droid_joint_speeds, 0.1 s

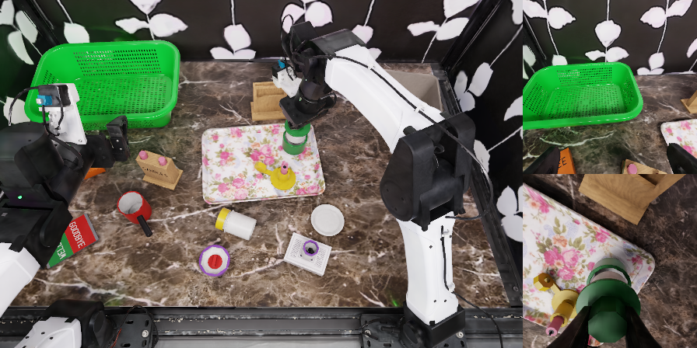R joints 25 131 121 -70 -2 -8, 443 -96 112, 15 10 -98, 54 -84 0, 30. L joints -6 53 34 0 -3 0, 347 293 241, 94 -1 -33, -1 -100 0, 93. Camera -3 -2 719, 45 -1 -89, 0 -100 1

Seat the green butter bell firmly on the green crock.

[0.00, 0.00, -0.07, 0.06, 0.00, 0.00, 0.81, 0.00, 0.00, 0.00, 0.00, 0.00, 0.00, 0.00]
